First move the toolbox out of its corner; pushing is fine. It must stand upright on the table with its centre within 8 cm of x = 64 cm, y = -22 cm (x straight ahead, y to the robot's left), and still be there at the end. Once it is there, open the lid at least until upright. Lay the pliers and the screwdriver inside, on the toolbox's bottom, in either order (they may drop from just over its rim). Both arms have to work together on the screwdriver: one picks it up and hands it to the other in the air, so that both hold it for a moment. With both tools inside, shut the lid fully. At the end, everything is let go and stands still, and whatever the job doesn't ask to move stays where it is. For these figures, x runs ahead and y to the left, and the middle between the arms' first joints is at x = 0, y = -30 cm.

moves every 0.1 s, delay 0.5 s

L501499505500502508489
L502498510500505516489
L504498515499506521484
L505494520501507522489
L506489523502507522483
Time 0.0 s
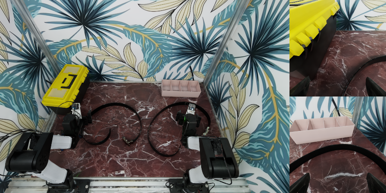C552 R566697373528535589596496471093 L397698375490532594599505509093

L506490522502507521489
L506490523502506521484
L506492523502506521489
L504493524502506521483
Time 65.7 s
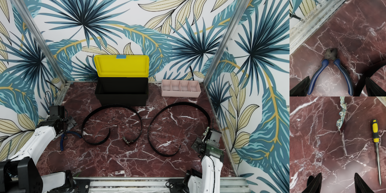C552 R575704323518587545582512444052 L378700344466586539573498568092

R548468517514503479500 L497498496
R546468517514504480500 L498497497
R545468517514504480500 L498497498
R545467516514505480500 L499497499
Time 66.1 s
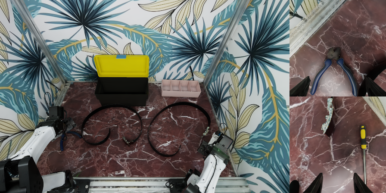C552 R583706320519587546585510447047 L377701343466586537574500568092

R544467516513505480500 L499497500
R544467516513505480500 L500498501
R545468516513505481500
R544467516513505481500
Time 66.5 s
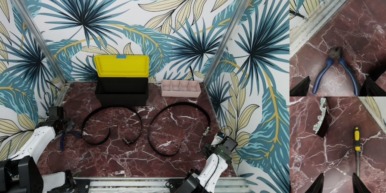C552 R587708319520587546585508448045 L377701342465586536573501568092

R541466517513505481500
R539464519513504480500
R539464519514504480500
R539464519514504480500
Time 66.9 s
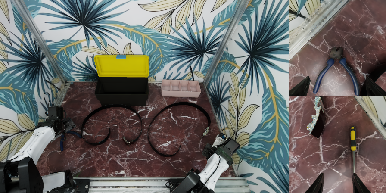C552 R589709318521587545585507448045 L376700342464586536573501569092

R539464519514505480500
R536466518513504481500
R531470517511503484500
R527475515509503487500
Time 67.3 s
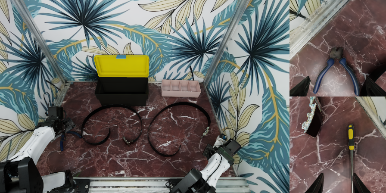C552 R590710317520588544585507447045 L376700342464586536573501569092

R523479513507502489500
R518484510505502491500
R513489507503501494500
R508494504502501496500
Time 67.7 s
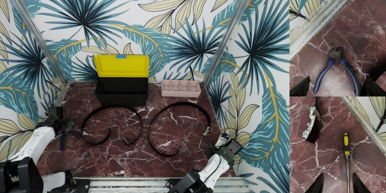C552 R593707318527584548584504446045 L376700342464586536573501569092

R504497502
R501499501
hold
hold
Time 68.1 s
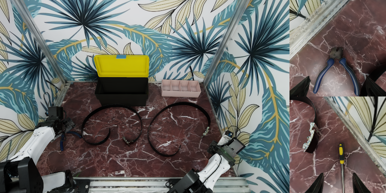C552 R598702321534579552583500445045 L376700342464586536573501569092

R498501500
R498501499
R498502499
R498502499
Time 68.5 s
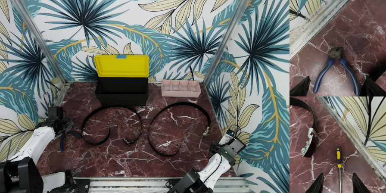C552 R600701322536577553583499444045 L376700342464586536573501569092

R498502499
R498502499
R498502499
R506511507502495497500 L495509511504502501500
R514519515505491493500 L491519521507504502500
R513517515505491493500 L492520519506505502500
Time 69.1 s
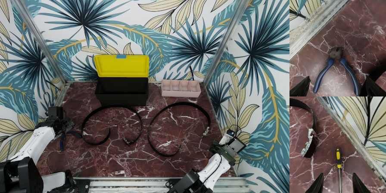C552 R600700322537576553583499444045 L376700342464586536573501569092

R512522513504492494500 L493527513503505501500
R513518513505493493500 L494526511503504501500
R511514511505494494500 L495523508502503500500
R507517508503496497500 L497523505
R505512508504497497500 L498519504501502499500
R503515507503498498500 L499520503
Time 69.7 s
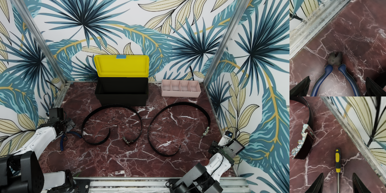C552 R602708323535576554585498447045 L374705345463584539573500568092

R501511505 L500516501
R499508505502498499500 L501513500499502499500
R499506504502499500500 L501511499
R497509502 L501513498498502499500
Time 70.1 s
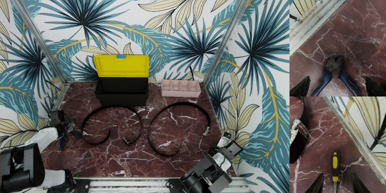C552 R604715325535575556586497450045 L372712347463584540574500568092

R495511501500499502500 L501514496497502499500
R495510501 L501513496497502499500
R494509501500499503500 L501512495497502499500
R492511499498498504500 L502511494496502499500
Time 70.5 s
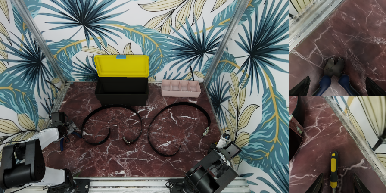C552 R605718325536575556586496450045 L372716347463584540573499568092

R490512498498498505500 L502510494497502499500
R490511497498498505460 L502509494497502499460
R490511497497498505460 L502508495497502499460
R490511495497499504477 L502507496497502499460
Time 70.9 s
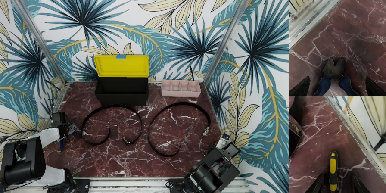C552 R605720325536575556586497450045 L372718347464584540573500568092

R491511495497499504488 L502507495497502499460
R491511495497499504488 L502507495497502499460
R491511495497499504488 L502507495497502498460
R491511495497499504490 L502507495497501498460
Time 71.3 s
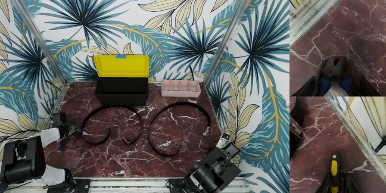C552 R605720326535574557587498450018 L372719347464585539573500568065

R491511495496499504490 L502507495498501498460
R491511495496499504490 L502507495
R491511495496499504490 L502507495
R491511495496500504490 L502507494
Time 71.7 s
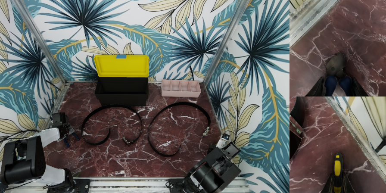C552 R605720326535574558587498450013 L372719347464585539574501567046

R491511494496500504490 L502507494497500499490
R491511494496500504490 L502507494497500499490
R491511494496500504490 L502507494497500499490
R491511494496500504490 L502506494
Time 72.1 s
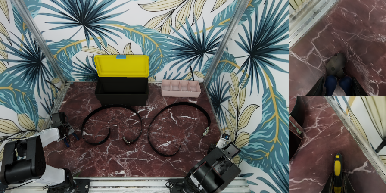C552 R605720326535574558587498450013 L372719347464585540575500567046

R491510494497500504490 L502506494
R492510494497500504490 L502507494497500499490
R492511493497500504490 L502506494
R492511493497500504490 L502507494497500499490
R491511494496500504490 L502507494497500499490
R491511493496500504490 L502507494497500499490
R483501487494501508490 L504497487494499498490
R474492482491501512490 L506487479490499497490
R473478482491503511490 L506473481491499497490
R481465489494504507490 L505461486493498498490
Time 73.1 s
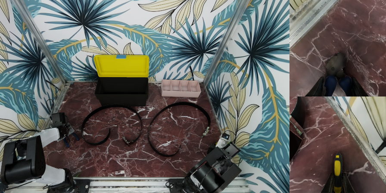C552 R605720327535574558587497451013 L372719347464584540575500567046

R488454501497507502490 L505449501499497500490
R490450509500510499490 L506441512504495502490
R484450520501510496490 L514440519506495503490
R480450525502511495490 L520441520506494504490
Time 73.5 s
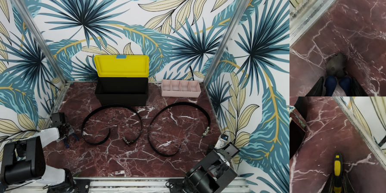C552 R600720323530579554587500450013 L373718344466587535575503566046

R476449530504510494490 L525442522505494504490
R476447532506511494490 L526442523505493504490
R475446533507511495490 L526445523504493504490
R474446535508511496490 L526448520503493504490
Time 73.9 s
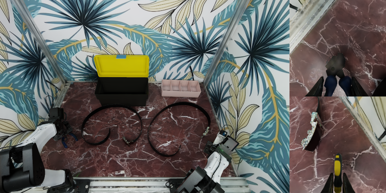C552 R593709324529582549586500449013 L375709343468590529575505566046

R472447536508510496490 L526448519502494504490
R471448535509509497490 L526447518502494504490
R473453531509508498490 L523450517503494504490
R476457528509506498490 L520454514503494504490
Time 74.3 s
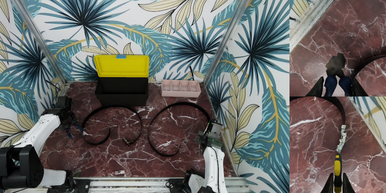C552 R580697334530583548588497452013 L386694351468589532576504565046

R479463524509505499490 L515460510503495504490
R476466523509499499490 L514461514505495503490
R473467524509493500490 L515462519506495503490
R474469523509491500490 L514464520507495503490
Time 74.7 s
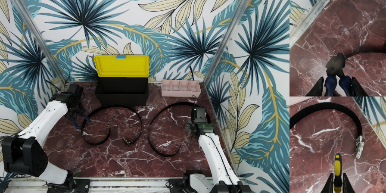C552 R565685346531582549588494453013 L398680361467589531576505565046

R473469523509488501490 L515466525512494502490
R470470522509485502490 L515468527515493501490
R470471521509484502490 L513468527517493501490
R466472521509481503490 L515468533522491500490
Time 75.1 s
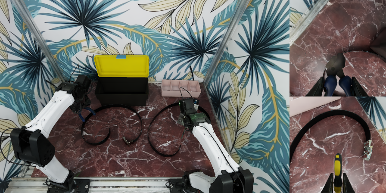C552 R557680351530581550590493456013 L405674366467589531575506566046

R462472521510480503490 L516469538526490499490
R467473520510483504490 L513470535525491498490
R463472521511481505490 L514471540527490498490
R460471522511479505490 L515470544529489497490
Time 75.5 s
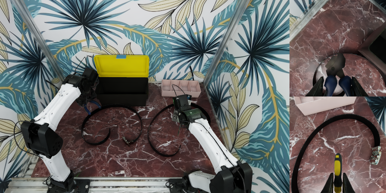C552 R548677355524581554594493468013 L411669375466587535574502567046

R467471520511484505490 L512470537526491498490
R463471521511482505490 L514471539527491497490
R460470521510480506490 L514470542529490497490
R453470521510476506490 L517471547531488496490
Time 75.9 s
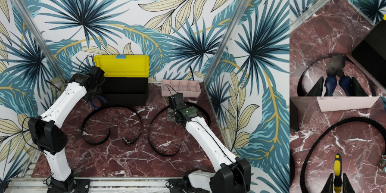C552 R539676357514582556599493486013 L417668382465583544571492570046

R449469521511474507490 L520473550532488496490
R448469520511474507490 L521470551533488495490
R448469520510474507490 L520465552535487494490
R447468520510473507490 L518464548535488494490
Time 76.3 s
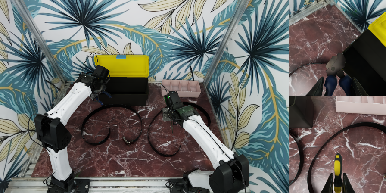C552 R530675358503582557600494503013 L421669392464576554567481572046

R448468519510473507490 L517466544534488494490
R448469517510473507490 L514473535527491495490
R448469516509473507490 L512479530521493496490
R447470515509472508490 L509488526517495496490
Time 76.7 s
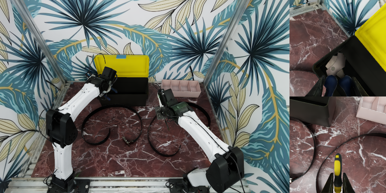C552 R518674361488582556596496527013 L428673404461567563562468572046

R449471513508473508490 L506491520514495496490
R463473509507479507490 L504479515514496496490
R467473510507484507490 L502477513514496496490
R471473511507487507490 L501479512513496497490
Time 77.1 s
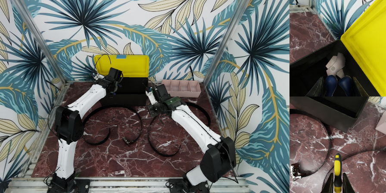C552 R504673364473582550587498550013 L433675414458556572557455569046

R471473513508489507490 L501484511512496497490
R474474512507490507490 L501486510511496498490
R481476509507493506490 L501487508510496498490
R486476507507495506490 L501485508510496498490
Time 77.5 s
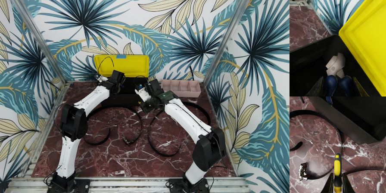C552 R493672366461581543573500568013 L435682419458554573556453568046

R490476506506497506490 L500484507509496498490
R490476506506497506490 L500484507509496498490
R490476507506498507490 L499484507509496498490
R490477507506498507490 L499485507509496499490
